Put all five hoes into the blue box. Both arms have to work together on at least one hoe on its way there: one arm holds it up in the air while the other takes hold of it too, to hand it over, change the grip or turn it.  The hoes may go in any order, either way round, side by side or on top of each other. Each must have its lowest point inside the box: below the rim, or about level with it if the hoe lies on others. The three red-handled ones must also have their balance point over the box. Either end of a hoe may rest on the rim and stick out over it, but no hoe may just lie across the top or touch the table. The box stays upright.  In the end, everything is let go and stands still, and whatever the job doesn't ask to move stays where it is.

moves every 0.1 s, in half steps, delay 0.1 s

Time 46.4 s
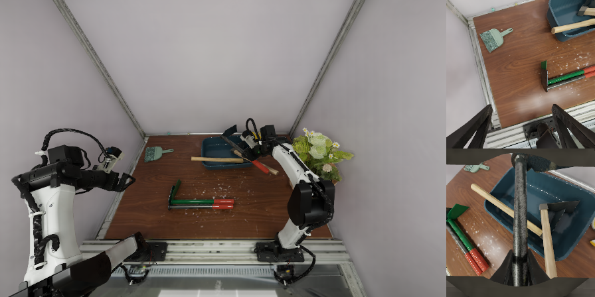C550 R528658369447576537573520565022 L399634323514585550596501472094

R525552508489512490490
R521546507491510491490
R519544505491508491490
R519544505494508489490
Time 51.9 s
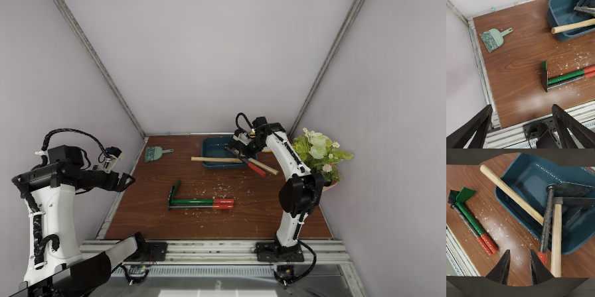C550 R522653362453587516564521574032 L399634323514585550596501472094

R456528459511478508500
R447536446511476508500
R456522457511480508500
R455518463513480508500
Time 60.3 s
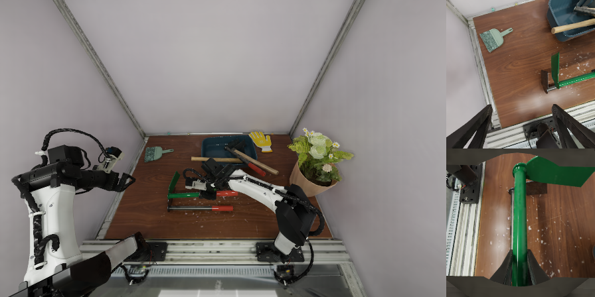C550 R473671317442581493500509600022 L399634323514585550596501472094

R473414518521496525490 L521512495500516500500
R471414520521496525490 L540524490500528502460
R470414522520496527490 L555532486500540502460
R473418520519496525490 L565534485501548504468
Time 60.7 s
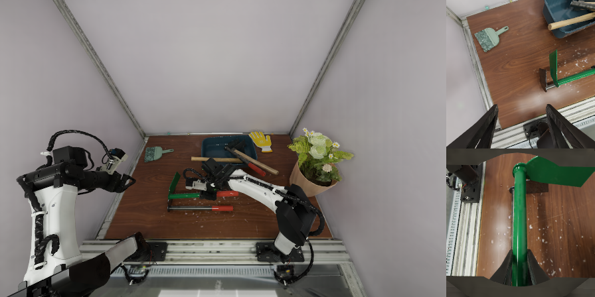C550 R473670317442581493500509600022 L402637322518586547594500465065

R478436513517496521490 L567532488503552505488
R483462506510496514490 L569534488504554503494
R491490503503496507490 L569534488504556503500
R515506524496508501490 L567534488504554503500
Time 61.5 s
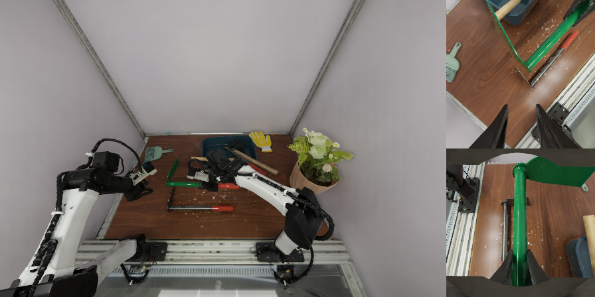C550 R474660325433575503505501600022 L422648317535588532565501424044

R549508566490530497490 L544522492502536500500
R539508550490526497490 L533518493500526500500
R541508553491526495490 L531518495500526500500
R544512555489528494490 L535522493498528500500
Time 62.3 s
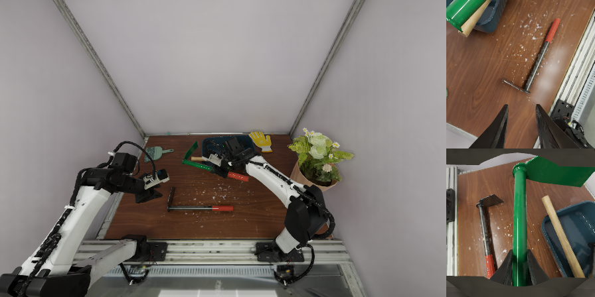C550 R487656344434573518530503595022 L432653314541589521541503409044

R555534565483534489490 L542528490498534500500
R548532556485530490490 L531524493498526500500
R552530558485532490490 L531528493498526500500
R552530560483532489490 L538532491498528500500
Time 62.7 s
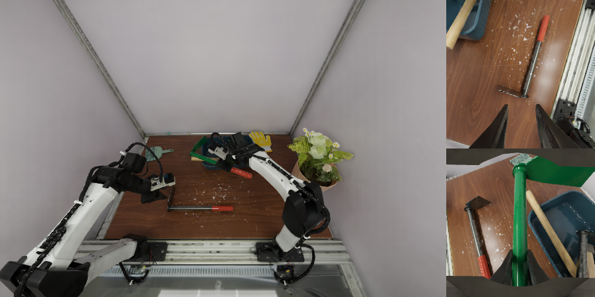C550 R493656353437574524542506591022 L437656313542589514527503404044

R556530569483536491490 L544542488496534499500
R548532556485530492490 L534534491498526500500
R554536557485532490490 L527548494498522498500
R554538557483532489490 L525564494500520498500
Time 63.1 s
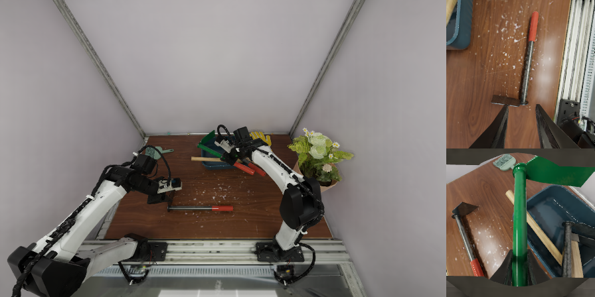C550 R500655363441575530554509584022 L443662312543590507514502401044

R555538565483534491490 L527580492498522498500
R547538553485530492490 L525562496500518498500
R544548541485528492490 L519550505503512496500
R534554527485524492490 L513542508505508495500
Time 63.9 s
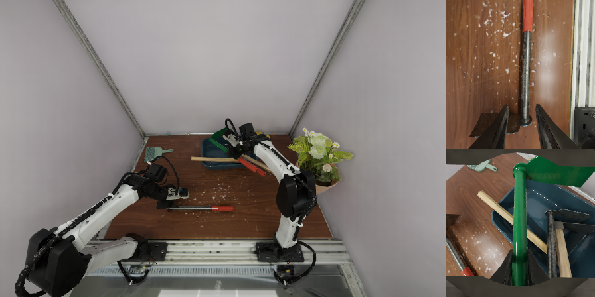C550 R508659373448578535569514571022 L446679311543590503504502400044

R522544526495518493490 L506526499
R523544524495516491490 L505524497
R521548521493516491490 L505524495496504497500
R521554519491516491490 L505524495
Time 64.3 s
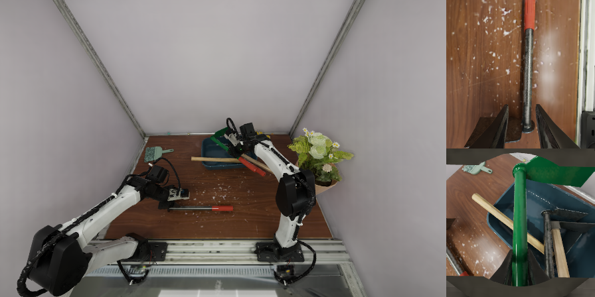C550 R509660376449577538572514568022 L446682312544590504504503400044

R520552515491514493490 L505520493
R520548513491512493490 L503514492
R519544511491510493490 L503508490
R515544508491510491490 L503506490
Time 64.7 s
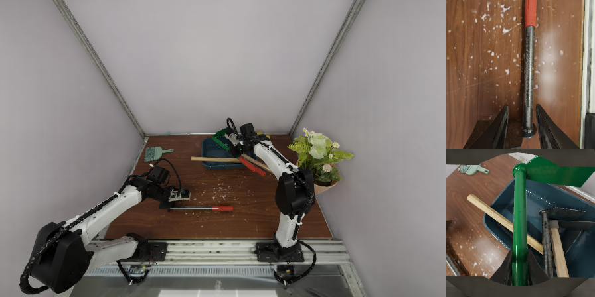C550 R510661377450578539573514567022 L447684313544590504503503400044

R513544506491508491490 L504506488
R513542506493508491490 L504506488
R512536504493508493490 L503506490
R510524501497506495490 L501504492
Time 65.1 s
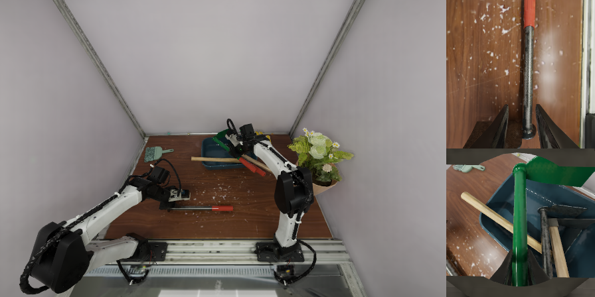C550 R511664378453579538575514565022 L447685312544590504503503400044

R506514499 L501502496
R502508498
R500502498
hold
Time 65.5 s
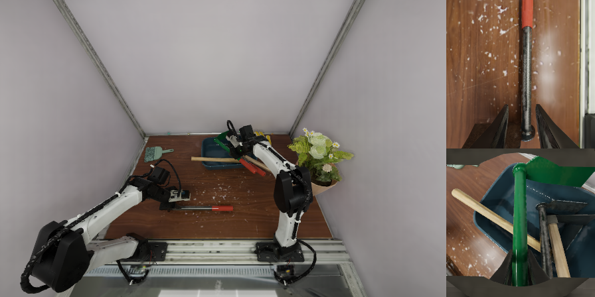C550 R512666378455581538577513563022 L447685312545589502502502400044

hold
hold
hold
hold
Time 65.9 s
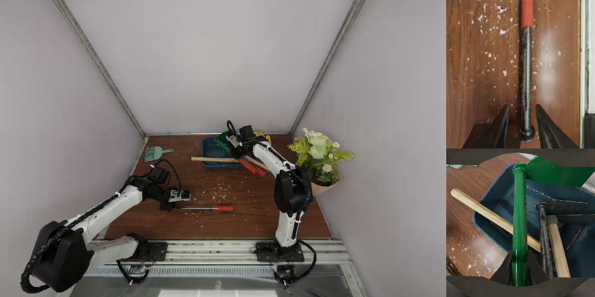C550 R512667378455581538577513563022 L447685311545589502502502400044

hold
R506512499496496497490 L503514492
R514526500493494493490 L506530485500502502500
R514552500486492486490 L511548483
R514576500479492481490 L513554494
R508576501479494479490 L515552510504496501500
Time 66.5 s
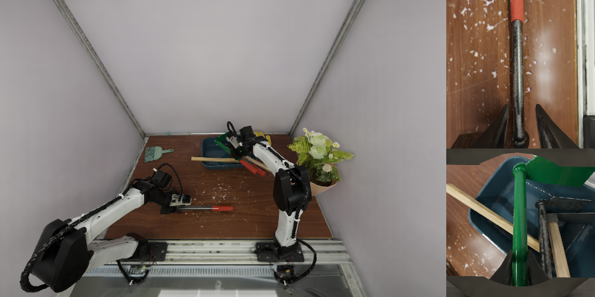C550 R513671378457583535576513563022 L448690307544590498498498400044

R506560501483496481490 L515550518506494499500
R500500500500500500490 L500500500500500500500
R500500500500500500490 L500500500
R498492500 L498486502
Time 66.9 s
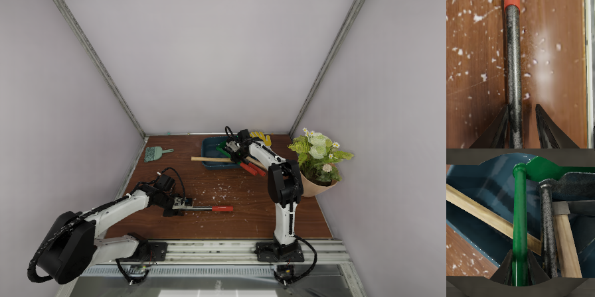C550 R515682379462588528577513562022 L449696306544590496498497400044

R499490496 L499486504
R499490496 L501486504
R499490496 L501486504
R499502496497498495490 L511484510504498499500
R499514496494496489490 L520480515506494499500
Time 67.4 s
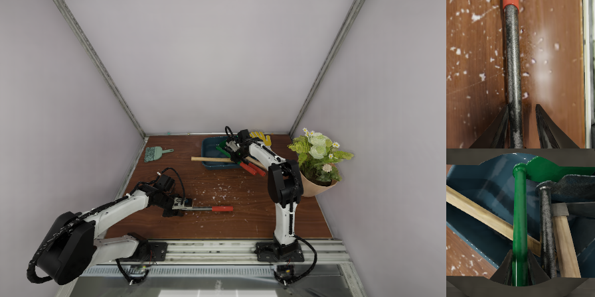C550 R514682379462588528577513563022 L448696305543590496497497400044

R499516496492496487490 L531484521508492499500
R496516497492496487490 L541488526510490498500
R497512495494496489490 L536500530512488498500
R499508494495496491490 L530510531510488499500
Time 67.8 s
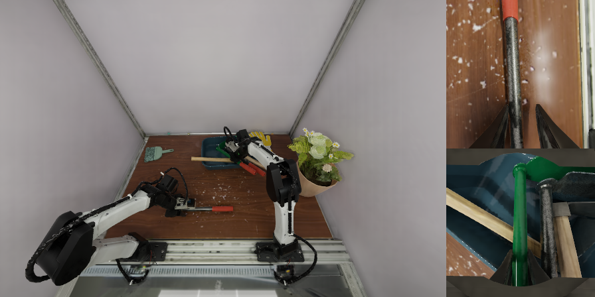C550 R514683379465590527577511563022 L453695305544590496497497400044

R501504494495496493490 L518516529508488499500
R501502496497498495490 L507520523506490501500
L501518518506490501500
R500502498 L500516516506492503500
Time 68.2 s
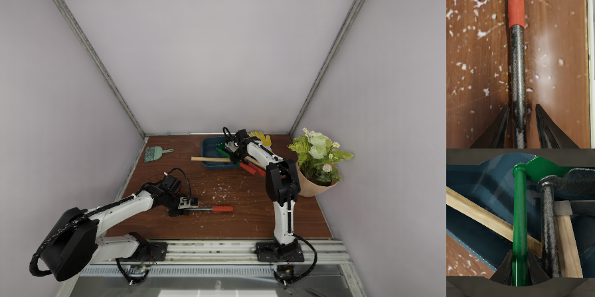C550 R514683379467591526577510563022 L456696307545589499499499400044

R499504496 L500512514506494503500
R498504498 L500508514506494503500
R500502498498498500514 L498508512506494503500
R500500500500500500511 L499508510504494503500
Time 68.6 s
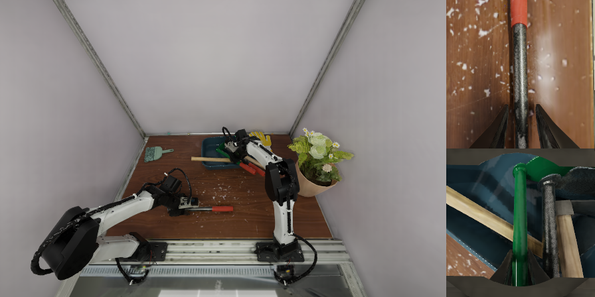C550 R514684379467591525577510563022 L456697307545589500500500400044

R500498498500500500510 L497508510504494503500
R506506489 L499506508
R511492481492500499500 L499504506
R515474480492500499500 L499502504
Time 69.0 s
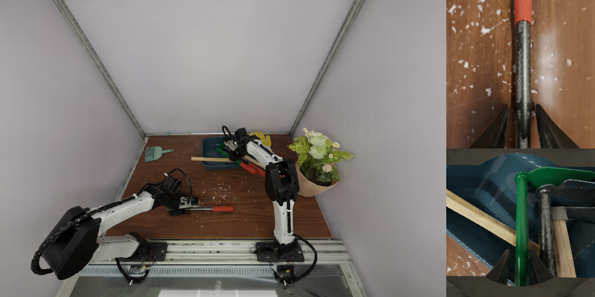C550 R514682381467590528576509564033 L456698308544590502502501400044

R515446478492498499511 L500500502500500500460
R516424476492498499511 L500500500500500500460
R514442472492498499506 L500500500500500500477
R517440466490498501500 L500500502500500500479
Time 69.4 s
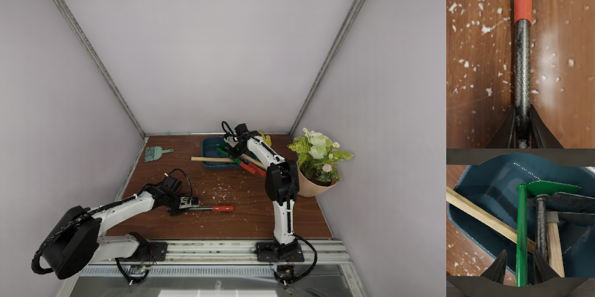C550 R513673382466589529575507566043 L456698309544590502503501400022

R520440461488496500500 L500500502500500500479
R519422464488496500500 L500500502500500500479
R515416452492492501500 L500492500
R514430435490486501500 L500484500
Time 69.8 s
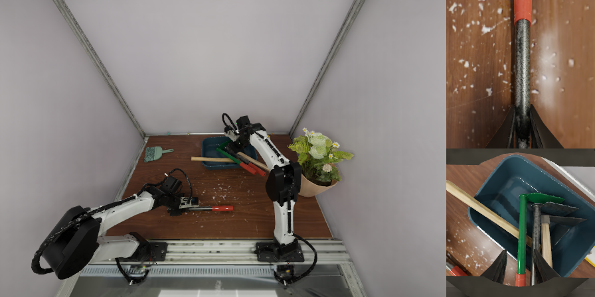C550 R513659382464588531573506568043 L456698309544590502503501400022

R512448417486484500500 L500478500
R506460402488480502500 L502462502
R500466391495476505500 L502446502
R496478380497474508500 L501432504
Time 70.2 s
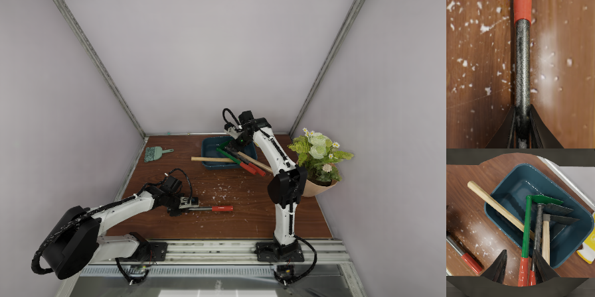C550 R514650374462588528568507573043 L455698308543590501503499400022

R487498381499472508500 L505424507507502497490
R479510394501472508500 L510418512509502493490
R479522398501472508500 L512418512507502491490
R484520429499480506500 L513432510507502491490
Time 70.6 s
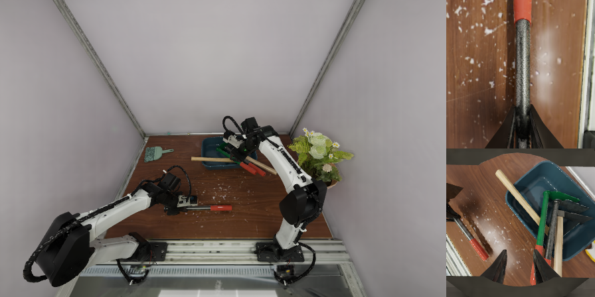C550 R513648357456586524557507582043 L454691307540591500503498400022

R486518429501480508500 L513448508507502491490
R485518425503480509500 L513460506507502491490
R486526403501476508500 L513464510507502491490
R487516423501480506500 L514464512510502489490
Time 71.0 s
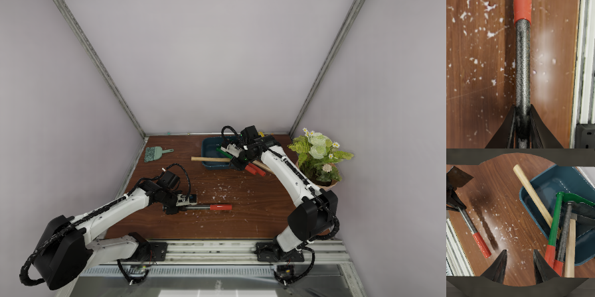C550 R511650346451585521548506588043 L453688307540592499503497400022

R487514425501480508500 L516462515510502489490
R487520421501480508500 L516466515510502489490
R486532401499476508500 L515476510507502491490
R490524420497482506500 L510490503503502494490
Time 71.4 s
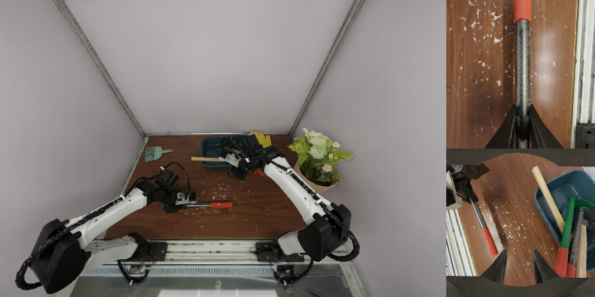C550 R508651335446582519538503592043 L454684308542591502503501400022

R489518424499482506500 L506498499
R489524422499480506500 L504500499
R488534401497476506500 L504500501
R493528422495482505500
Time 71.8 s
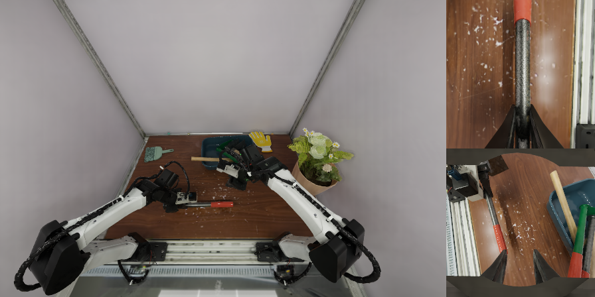C550 R506652324442580516528500596043 L455684308543590502503501400022

R493524424497484506500
R492528420497482506500
R491536400497478506500
R495528424495484503500
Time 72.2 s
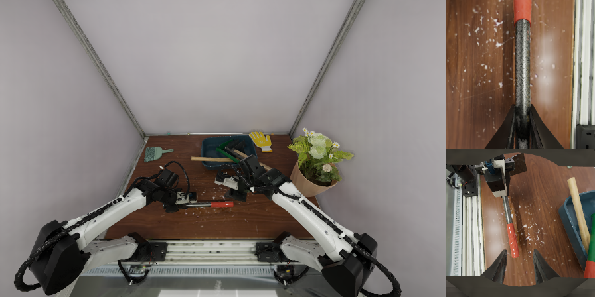C550 R504654313438577512517498599043 L455683308544590502503501400022

R500522458494492501500
R503522482490500499500
R506526487488502498500 L512482502500508500490
R506528487488502496500 L523466506498512498490
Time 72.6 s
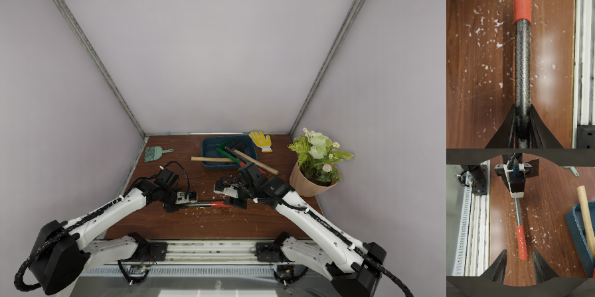C550 R502653307435575511511495599043 L456683309544590503503502400022

R508528485488502496500 L525464506498514498490
R508524487488502496500 L521466505498512498490
R505516491492502499500 L515476496496512501490
R503508494 L511480492493512503490
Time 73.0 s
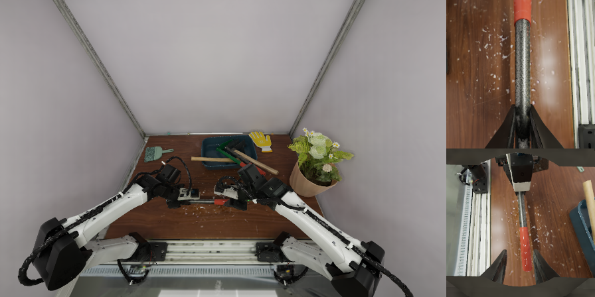C550 R503656306436576509511498599043 L460677311547588502497504400022

R503504496 L511482496493510503490
L509486495493508503490
L507488495493508503490
L507490495493508503490
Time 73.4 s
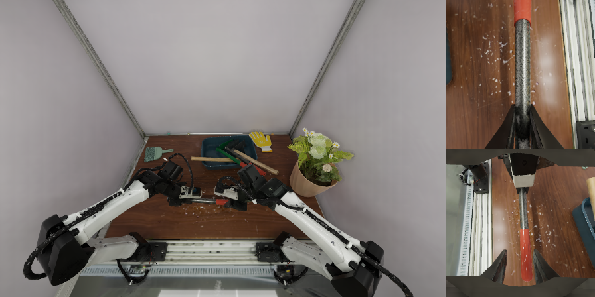C550 R503657305436576507512500599043 L462673311547588500493504400022

L507488495494508501490
L507488495496508501490
L503492494496506501490
L501498494496504501490
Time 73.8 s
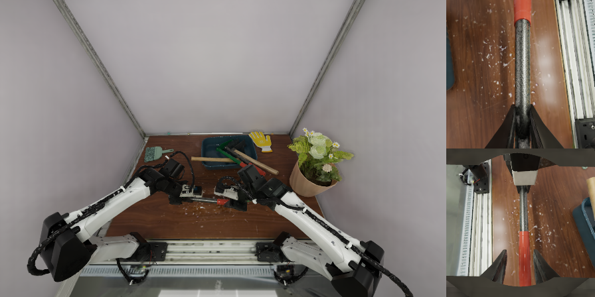C550 R503657305436576507512500599043 L464671312547588498489504401022

L499502494493502503490
L499504494493502503490
L499504496495502503490
L499502496
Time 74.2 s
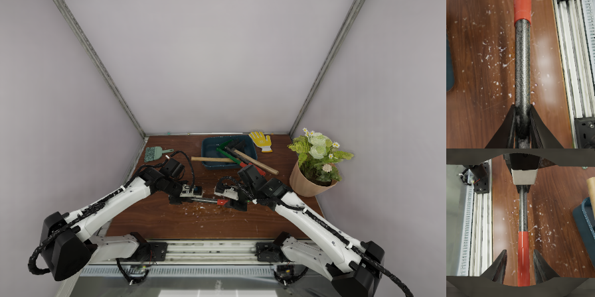C550 R503657305436576507512500599043 L464671311547588497489503401022

hold
hold
hold
hold
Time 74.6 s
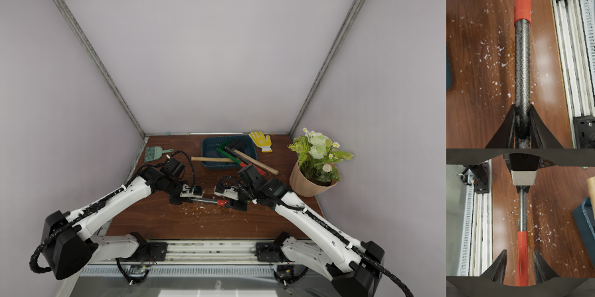C550 R503657305436576507512500599043 L464671311546589496488502401022

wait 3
R493514505
R487528508502498500500
R480546513
R474562514
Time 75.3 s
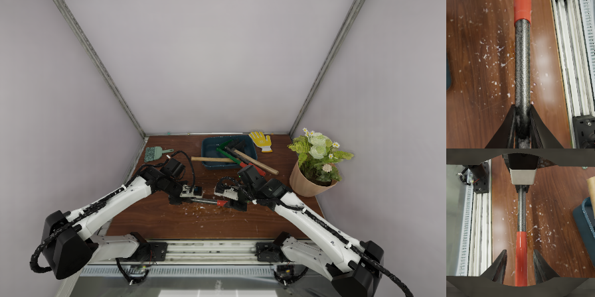C550 R503658305436576507512500599043 L464671311546589496488501401022

R470562514
R469556516
R475540519505502505500
R479532519505504505500
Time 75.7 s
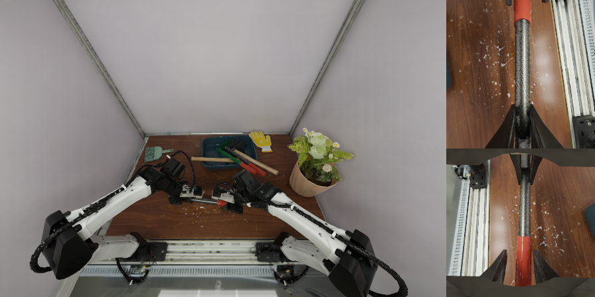C550 R500668305436577505509502600043 L464671311546589496488501401022

R485520516506504503500
R488512512
R492508511
R495510507
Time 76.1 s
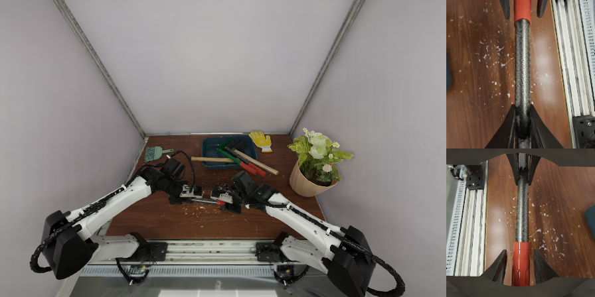C550 R498670306435575506510500600043 L464671311546589496488501401022

R497512508
R497512506
R499512504
R500508502
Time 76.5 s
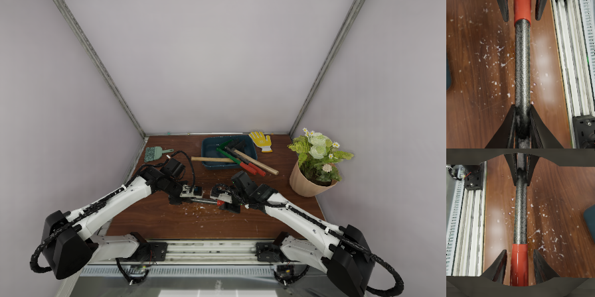C550 R497670307435575507511500599043 L464671311546589496488501401022

R500504502500500500460
R500502502500500500460
R500500502500500500475
R500502502500500500475
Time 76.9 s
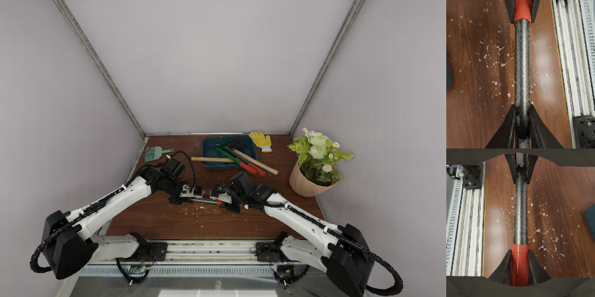C550 R497671307435576507511500599026 L464671311546589496488501401022

R500502502500500500475
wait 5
L502500500500500498528
L502498500500500498528
L500498500500500500524
R490476502505498509490 L488506496497498506500
R478456509510496516490 L483498493497498508500
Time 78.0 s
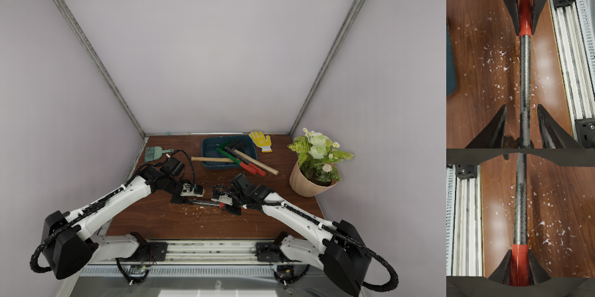C550 R500677306442581505513503599026 L466669312549587496487503401049

R476454511510496518490 L479486495497498508500
R476456511510496518490 L474464496497498508500
R476460509508496515490 L469450493497498508500
R481468507506496513490 L461436490495496507500
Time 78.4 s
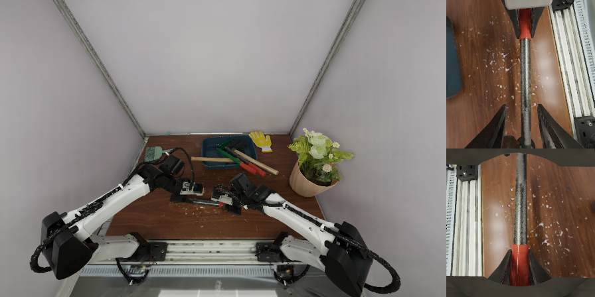C550 R499675306439579507512501599026 L466665313549587497486505401049

R487480504503496509490 L455428487493496509500
R496494499 L460450482491496509500
R501502496 L467452479495498503500
R502506498 L469452475500498500500
